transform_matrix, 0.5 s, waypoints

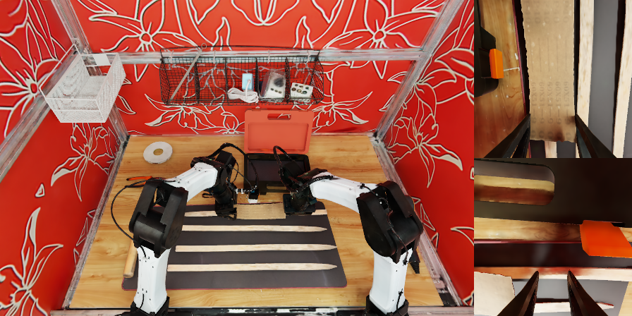R 348 -132 20, 18 -2 -98, 0 -100 2, 38. L 345 88 38, -4 -32 -95, -100 2 4, 58. Camera -124 69 875, 65 0 -76, -1 -100 -1
right matrix: 0.984 0.003 0.175 0.348 0.006 -1.000 -0.017 -0.132 0.175 0.017 -0.984 0.020; gripper: 0.038
left matrix: -0.011 -0.999 -0.042 0.345 -0.946 0.024 -0.324 0.088 0.324 0.036 -0.945 0.038; gripper: 0.058

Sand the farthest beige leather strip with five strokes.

right matrix: 0.984 -0.001 0.180 0.346 0.001 -1.000 -0.013 -0.133 0.180 0.013 -0.984 0.011; gripper: 0.037
left matrix: -0.006 -0.999 -0.046 0.343 -0.957 0.019 -0.289 0.129 0.290 0.043 -0.956 0.023; gripper: 0.042
